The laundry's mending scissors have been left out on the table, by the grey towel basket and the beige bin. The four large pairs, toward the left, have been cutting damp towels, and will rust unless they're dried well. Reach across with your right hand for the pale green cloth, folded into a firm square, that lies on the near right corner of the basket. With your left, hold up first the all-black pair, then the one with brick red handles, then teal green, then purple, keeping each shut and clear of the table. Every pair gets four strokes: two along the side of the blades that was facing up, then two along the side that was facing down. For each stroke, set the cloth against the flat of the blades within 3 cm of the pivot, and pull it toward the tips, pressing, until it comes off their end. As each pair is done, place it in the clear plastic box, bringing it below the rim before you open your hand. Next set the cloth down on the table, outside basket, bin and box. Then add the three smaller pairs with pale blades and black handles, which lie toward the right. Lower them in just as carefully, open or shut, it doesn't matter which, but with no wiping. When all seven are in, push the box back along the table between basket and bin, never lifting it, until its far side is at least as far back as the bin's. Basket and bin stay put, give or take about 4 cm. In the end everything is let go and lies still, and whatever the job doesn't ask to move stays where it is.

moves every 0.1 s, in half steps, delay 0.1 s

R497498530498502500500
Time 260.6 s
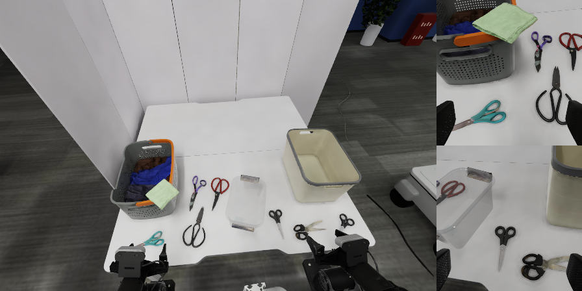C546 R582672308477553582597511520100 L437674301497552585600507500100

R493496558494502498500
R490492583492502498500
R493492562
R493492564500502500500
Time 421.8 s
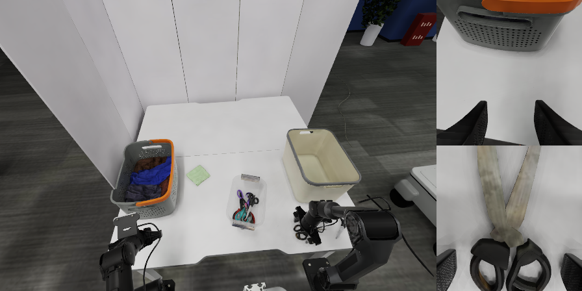C546 R591735332498600500522500402084 L425684314485582556597501525041

R498506494496502500460
R498504490496502500460
R497504488494502500460
R497504486494502500460
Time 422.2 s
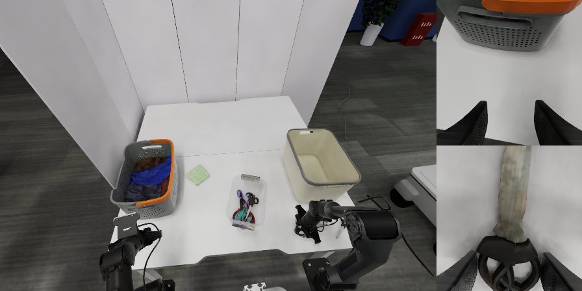C546 R591735334498600502522502402053 L425684314485582556597501525041

R497504486494502500460
R497504488494500500460
R497480486
R497456486
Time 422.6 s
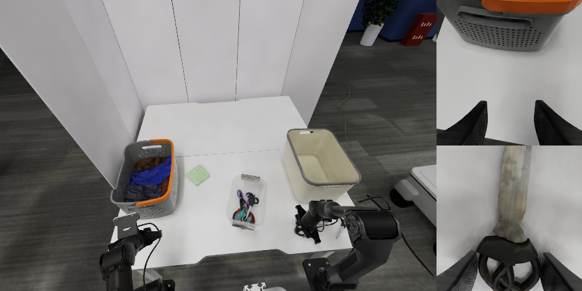C546 R591735333498600501522501402053 L425684314485582556597501525041

R479430489496492502490
R462408508504484506490
R435396519510472510490
R415394520513464511490
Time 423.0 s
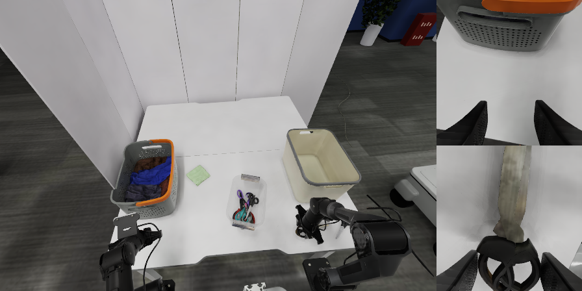C546 R586724330496600496528497404053 L425684314485582556597501525041

R405396518515458513490
R403396518517456515490
R403400524519454515490
R403404528521454513490
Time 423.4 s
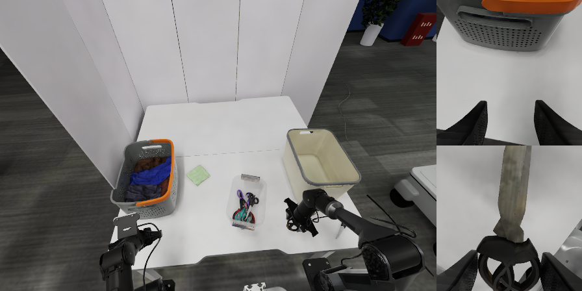C546 R572709332490600500550505413053 L425684314485582556597501525041

R409418534521458511490
R416428536518462509490
R427440533516468509490
R428450535514468507490
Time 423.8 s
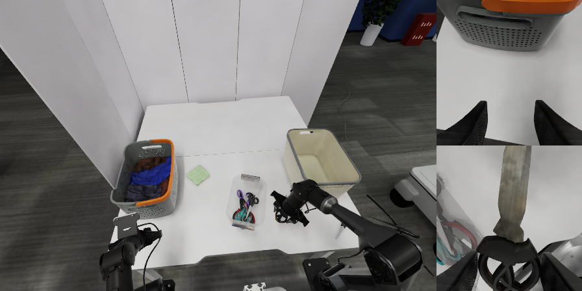C546 R558699337485599504567513427053 L425684314485582556597501525041

R424456537514466505490
R426460537514468505490
R422466540514466503490
R418472540514464501490
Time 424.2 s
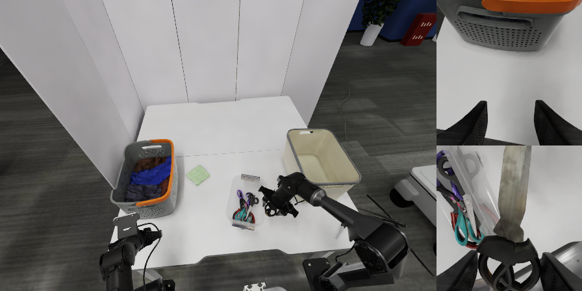C546 R547696343483598505578517439053 L425684314485582556597501525041

R424474535514466501490
R423482533514466499490
R419486534514464497490
R431486527512470497490
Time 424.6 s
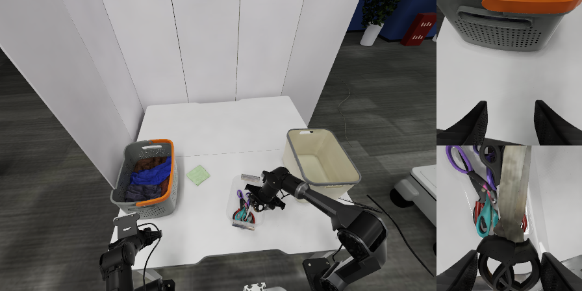C546 R535696348484599505588517455053 L425684314485582556597501525041

R443496523510474496490
R449504518508476496490
R461522516504482494490
R470536511500486492490
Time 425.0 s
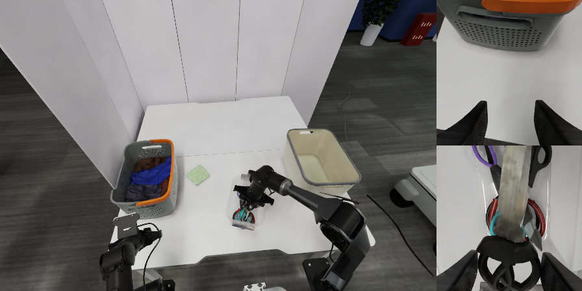C546 R527701350488599503593512465053 L425684314485582556597501525041

R484546509496490492490
R488546509496494492490
R490540508498494494490
R488516511
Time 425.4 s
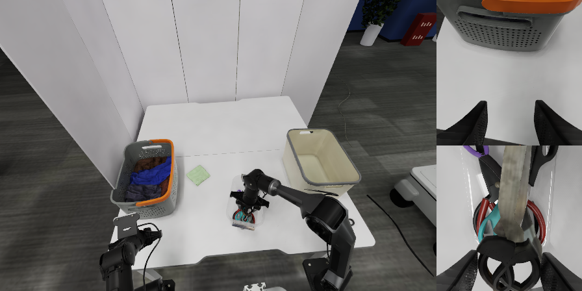C546 R527713348496600494594502467053 L425684314485582556597501525041

R489508513504496502490
R487506515506496502490
R487508515506496502490
R487506515506496502490
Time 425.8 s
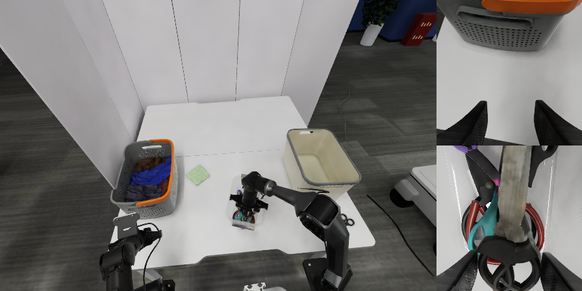C546 R528718348499600491595498467053 L425684314485582556597501525041

R487502515506496502490
R487498515506496504490
R485496515506496504490
R485496515506496504490
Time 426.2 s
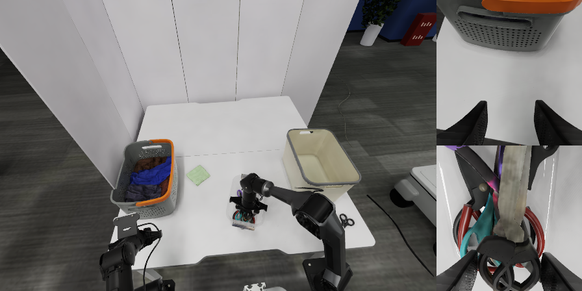C546 R528721348501599489595495468053 L425684314485582556597501525041

R485496515506496504490
R485492515506498504490
R487490513506498504490
R488490511506498504490
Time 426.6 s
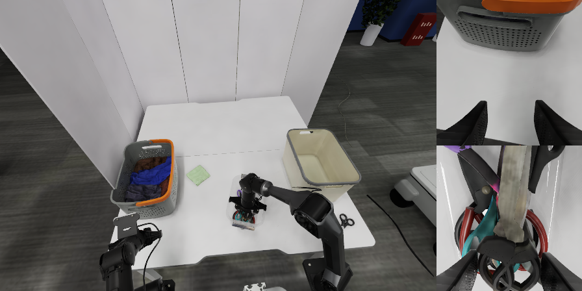C546 R527722349501599489595496468053 L425684314485582556597501525041

R488490511506498504490
R488490511506498504490
R488490511506498504490
R490492510506498504490
R492492508506498504490
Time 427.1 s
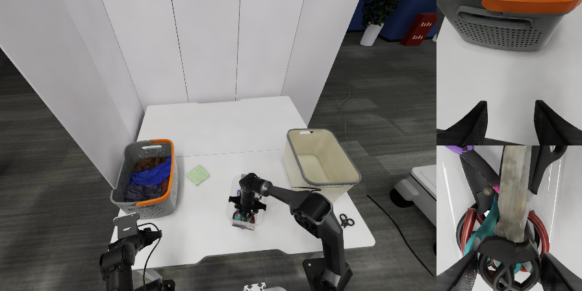C546 R527722349500599490595496468053 L425684314485582556597501525041

R494492506
R496492504
R498492502
R498494500
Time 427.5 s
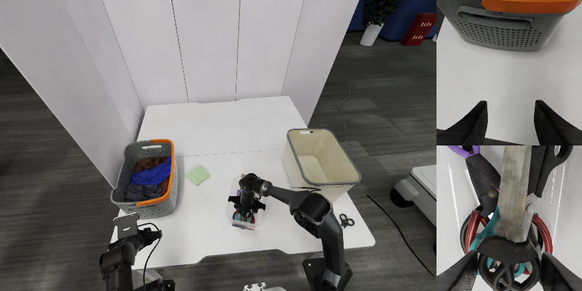C546 R526722350500600491595497469053 L425684314485582556597501525041

R498494500
R498494500
hold
hold
hold
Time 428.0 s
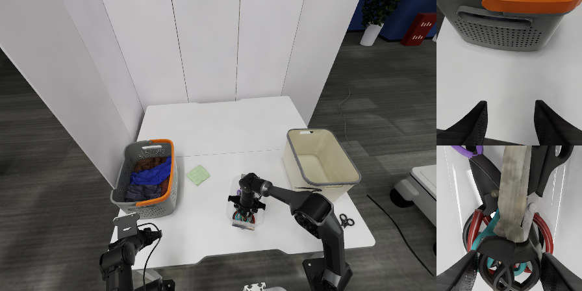C546 R526721350499600492595498469053 L425684314485582556597501525041

hold
R502502500500500500514
R502502500500500500507
R500500500500500500514
R502498500498500498508
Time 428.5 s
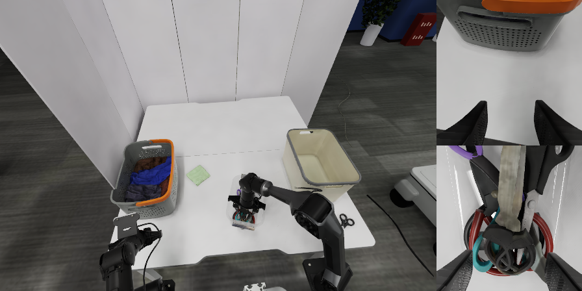C546 R526721350499600492595499469064 L425684314485582556597501525041

R502454500506500506505
R500410500515500513500
R514382497517500517500
R532380493515502517500
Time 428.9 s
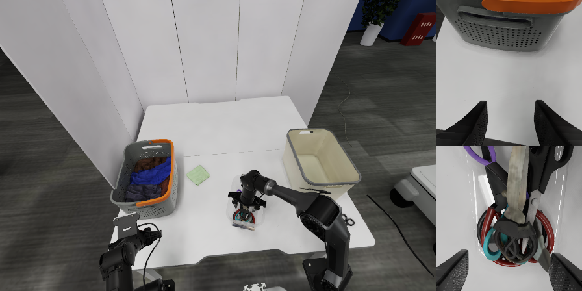C546 R525708351491600501595509469069 L425684314485582556597501525041

R558422489509504512500
R580460494502508508500
R590484496498510504500
R562496495496506502500
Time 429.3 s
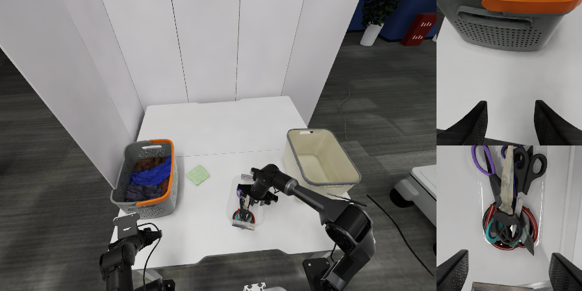C546 R536696351486599507593516468069 L425684314485582556597501525041

R558498497496508502495
R566500497498510502495
R582500496498514502500
R558500497498510502500
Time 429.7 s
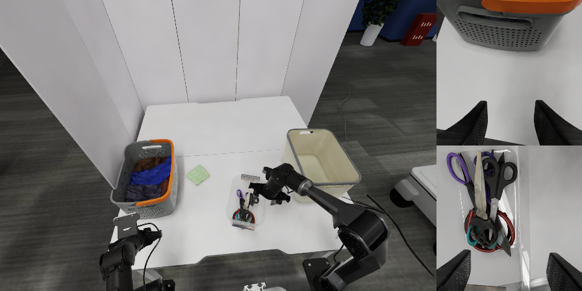C546 R547695351486599508592516463065 L425684314485582556597501525041

R558502497498510502500
R566504495498512502500
R580506492498514502500
R556506496498510502500
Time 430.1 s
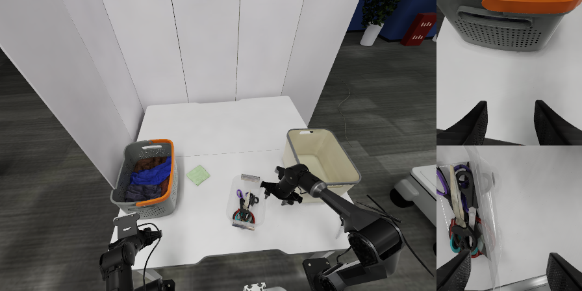C546 R559694350486599509589516458065 L425684314485582556597501525041

R556508492500510500500
R564510489500514500500
R579512486498516500500
R556510492498512500500
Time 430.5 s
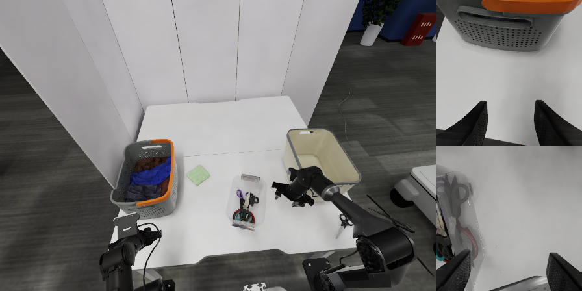C546 R570695349488599511586516452065 L425684314485582556597501525041

R555510488498512500495
R565512483498514498495
R581516480498516498500
R555514486498512498500
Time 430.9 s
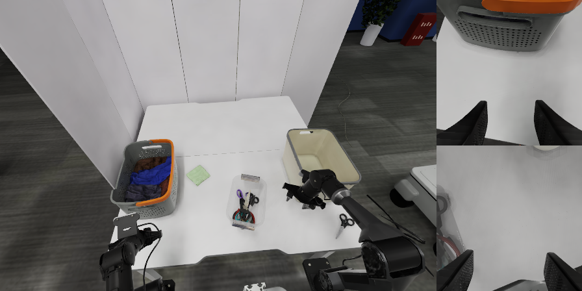C546 R580695347490599511583515446060 L425684314485582556597501525041

R555516484498512498500
R563516479496514498500
R579520474496516496500
R555516482496512498500
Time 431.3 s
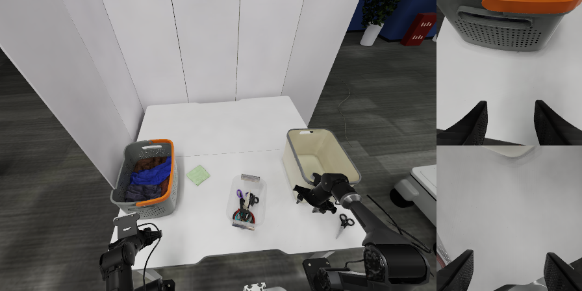C546 R591697344492599511579513440060 L425684314485582556597501525041

R557518479496512498500
R565520475496512496500
R579524470496516496500
R555520478496510498500
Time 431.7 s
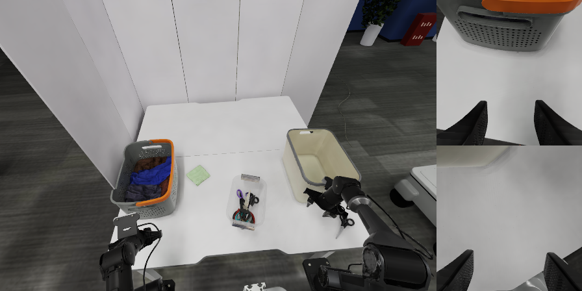C546 R601700340494599510574511434060 L425684314485582556597501525041

R555522480496510498493
R563526477494510496493
R577530475492512496500
R555526480492508498500
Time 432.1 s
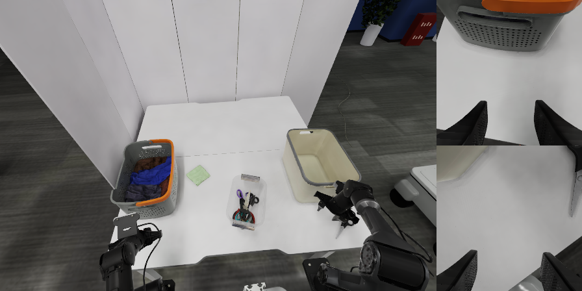C546 R611702337497600509570508429054 L425684314485582556597500525041

R555532484492506500500
R561538485490506500500
R575544485490506500500
R554532492492504498500
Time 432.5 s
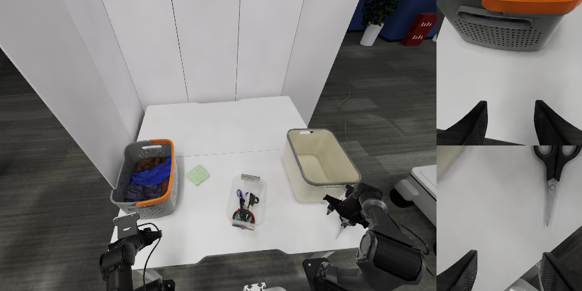C546 R621707334498600505568505426054 L425684314485582556597500525041

R554534502
R560540509494500500500
R573548513494498500500
R569556517494496500494
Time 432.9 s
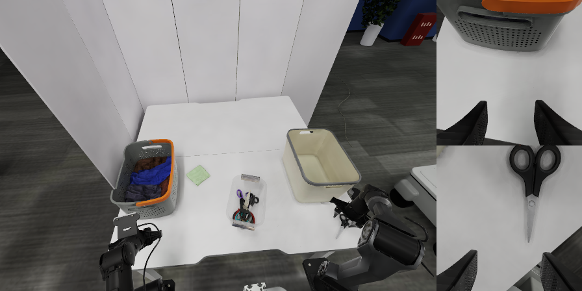C546 R630712335498600502568502426054 L425684314485582556597500525041

R557556517496496500494
R545552516496496500500
R535542512
R524538507
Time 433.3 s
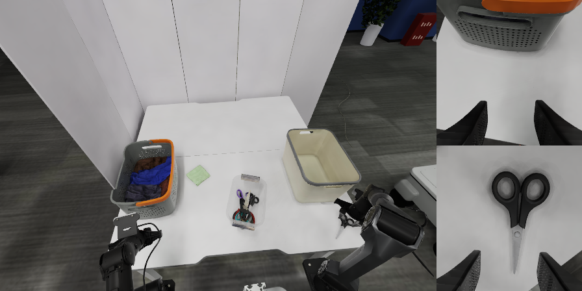C546 R638720338498600499570501428048 L425684314485582556597500525041

R516534503
R512532501
R508530500498500502500
R506528498
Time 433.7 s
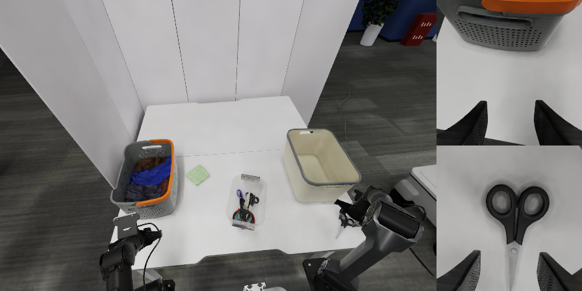C546 R640724339499600500570501429048 L425684314485582556597500525041

R504528498
R506526496
R504526496
R504522494
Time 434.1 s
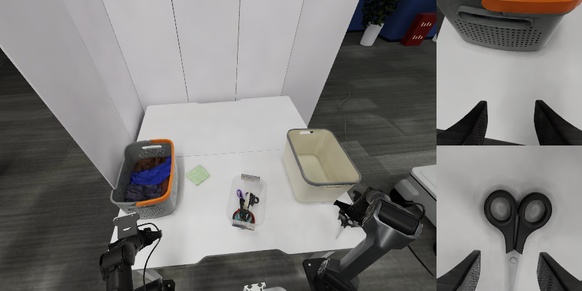C546 R640727339499600500571501429048 L425684314485582556597500525041

R502516492
R500514492
R500512492
R498512492
R498512490
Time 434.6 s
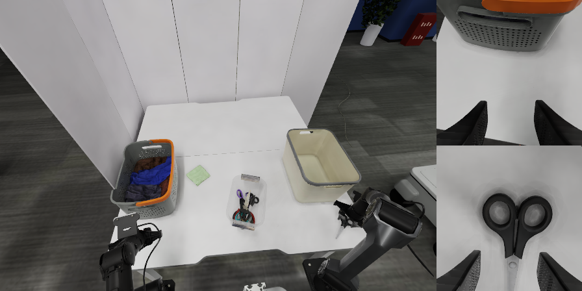C546 R641728340499600500571501429048 L425684314485582556597500525041

R500510492
R500506494
hold
hold
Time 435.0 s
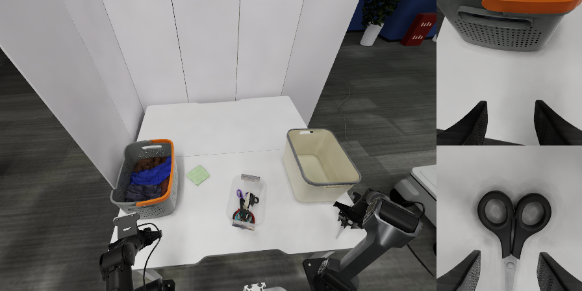C546 R641729339498600499570501429048 L425684314485582556597500525041

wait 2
R502512500500504500500
R506524498500506500500
R506530498500506500500
R504532500
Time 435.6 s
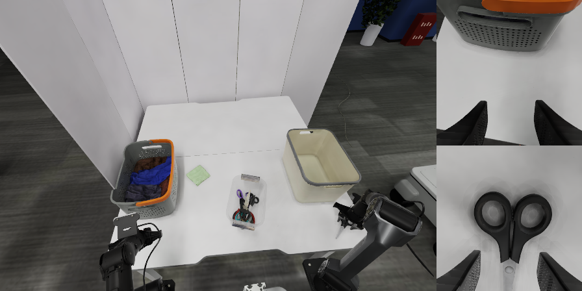C546 R641732338497600499569501428048 L425684314485582556597500525041

R502524502
R500518502
R500510500500504500494
R500508500500502498494
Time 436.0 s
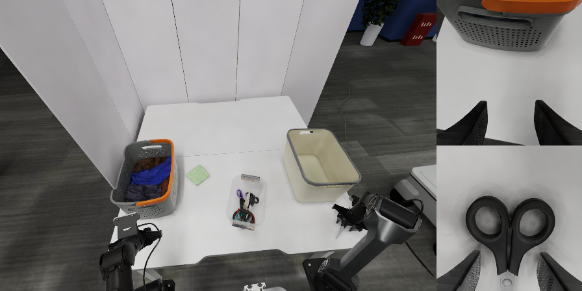C546 R641735338498600499569501428045 L425684314485582556597500525041

R500508500500502500487
R498510498500502500489
R498508496498502500463
R496508496498502502467
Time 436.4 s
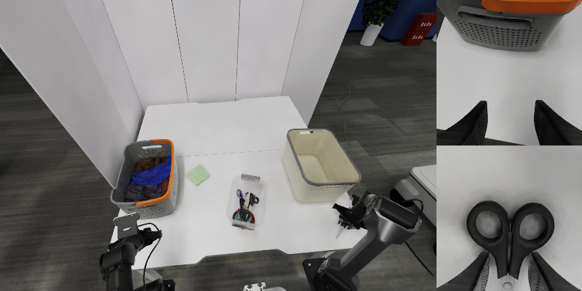C546 R642735339499600500569501428024 L425684314485582556597500525041

R496506494498502502477
R496504494496502502477
R494482494496502502477
R494458494
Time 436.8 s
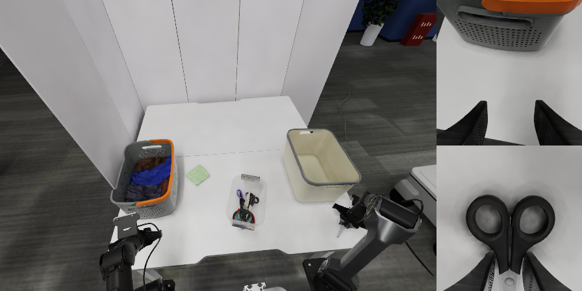C546 R642735339499600500568501427023 L425684314485582556597500525041

R477432485498504502490
R465408482502508502490
R437402475504512502490
R408408466504514504490
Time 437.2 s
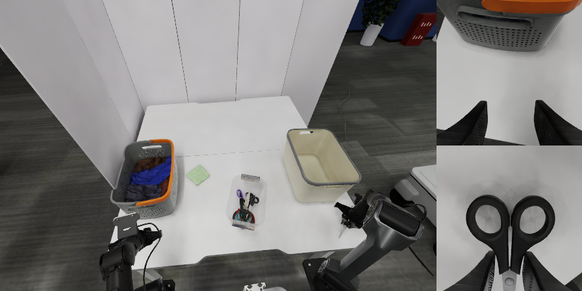C546 R638724335498600499566500425023 L425684314485582556597500525041

R399426472504510506490
R403440482504508506490
R411450490506506506490
R438464495504506504490
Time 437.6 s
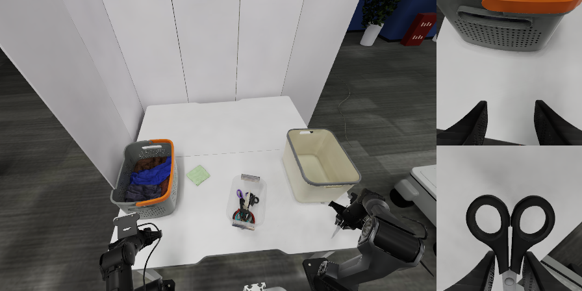C546 R623714331497600501562503422023 L425684314485582556597500525041

R438466501506502504490
R428464507506498504490
R414460510508496506490
R434468505506498506490
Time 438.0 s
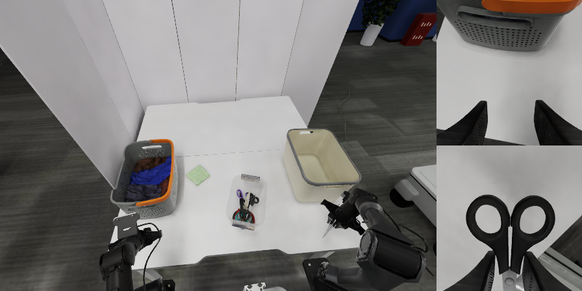C546 R612710331496600503563505423023 L425684314485582556597500525041

R434470509506496506490
R429468515506492506490
R415462522506490506490
R437468517506494506490
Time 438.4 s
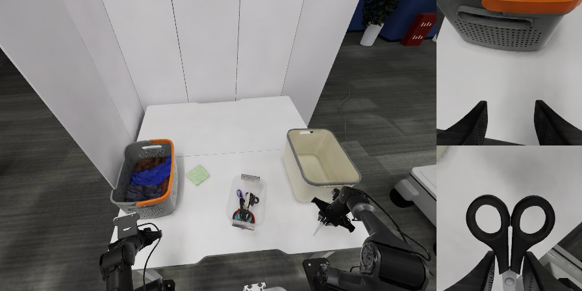C546 R602707333494600504567507426023 L425684314485582556597500525041

R439466523508492506490
R431462529508490506490
R418458536508486506490
R437466527506490506490
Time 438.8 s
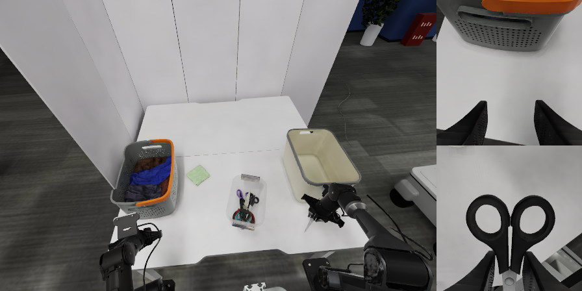C546 R591703337492599507571510430023 L425684314485582556597500525041

R437470525506490506490
R431470527504488506490
R417466534504486506490
R437472525504490506490
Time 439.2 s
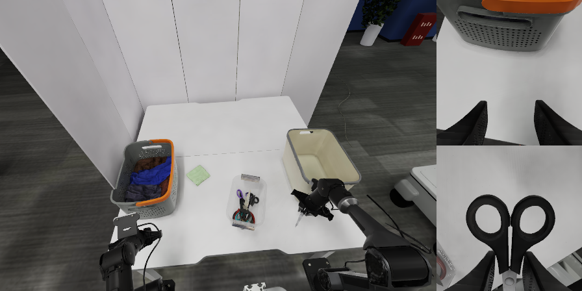C546 R581700342490599508576513436023 L425684314485582556597500525041

R435474523504492504490
R429474525504490504490
R415472532504488504490
R439476523504490504490
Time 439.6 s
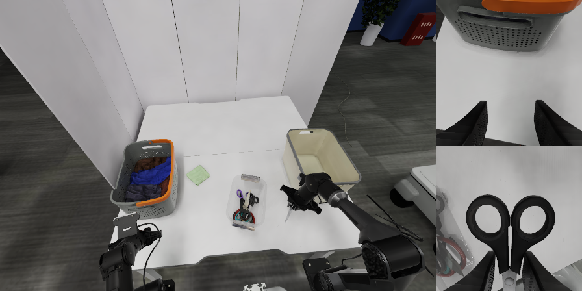C546 R570698346488599509579515441023 L425684314485582556597500525041

R439476523504492504490
R431478525504490504490
R417476532504488504490
R439478523504492502490
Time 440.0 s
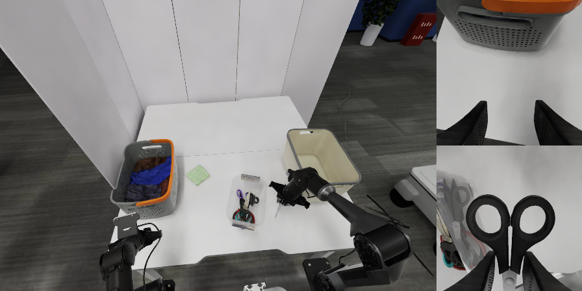C546 R560696351486599510582517445023 L425684314485582556597500525041

R439480523504492502490
R433482525504492500490
R421482532504490500490
R441484521504492500490
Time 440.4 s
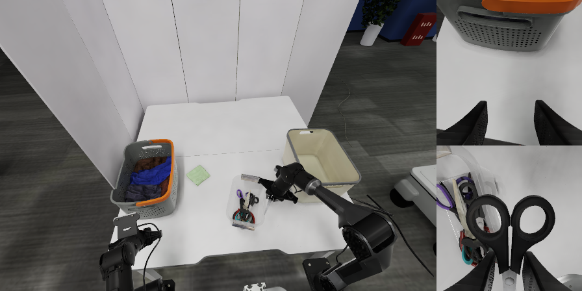C546 R549696355486599510584517449023 L425684314485582556597500525041

R441486523504494500490
R435490529506496500490
R424490537508496500490
R443490525506496500490
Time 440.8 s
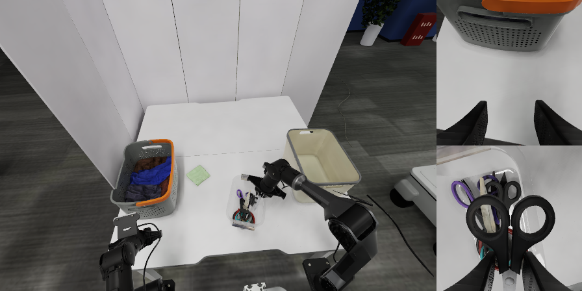C546 R539697360487599511586517452023 L425684314485582556597500525041

R447494526504496500490
R445500530504496498490
R453516528502498496490
R465530518498498494490
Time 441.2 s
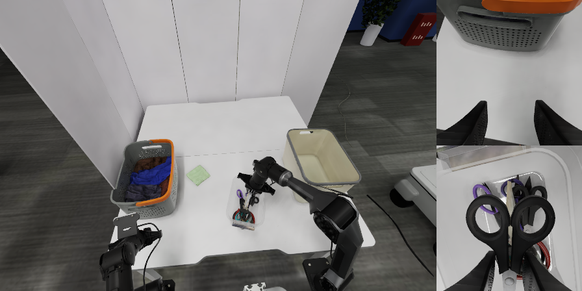C546 R531700365489599512587516453023 L425684314485582556597500525041

R482546507494498492490
R492548502492498492490
R494544502494498494490
R492520502
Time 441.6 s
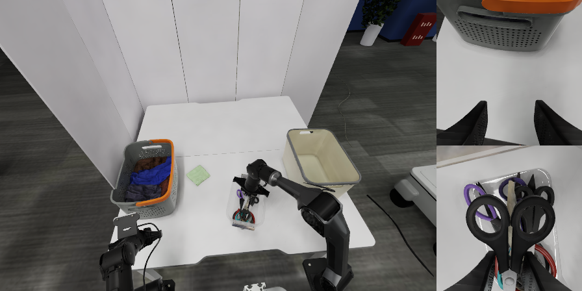C546 R530711365494600505588507452023 L425684314485582556597500525041

R492514504500500498490
R494514502498500498490
R494516502
R492510502498498500490
